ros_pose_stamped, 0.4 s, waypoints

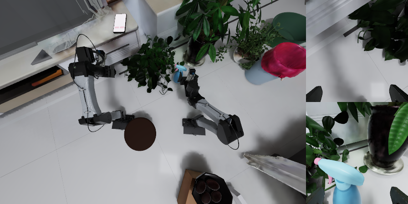R 353 -196 209, 99 5 -17, 5 -100 -1, 89. L 276 352 309, 49 -1 -87, -3 -100 0, 92. Camera -75 5 885, 26 5 -96, 7 -100 -4
right_pose: {position: {x: 0.3528, y: -0.1956, z: 0.2095}, orientation: {x: -0.763, y: -0.014, z: -0.646, w: 0.020}}
right_gripper: {position: 0.0895}
left_pose: {position: {x: 0.2758, y: 0.3519, z: 0.3088}, orientation: {x: 0.967, y: -0.013, z: 0.255, w: 0.002}}
left_gripper: {position: 0.0922}

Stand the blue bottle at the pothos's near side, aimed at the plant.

right_pose: {position: {x: 0.3626, y: -0.1831, z: 0.1966}, orientation: {x: -0.740, y: -0.197, z: -0.622, w: 0.164}}
right_gripper: {position: 0.0901}
left_pose: {position: {x: 0.2760, y: 0.3519, z: 0.3090}, orientation: {x: 0.967, y: -0.013, z: 0.256, w: 0.002}}
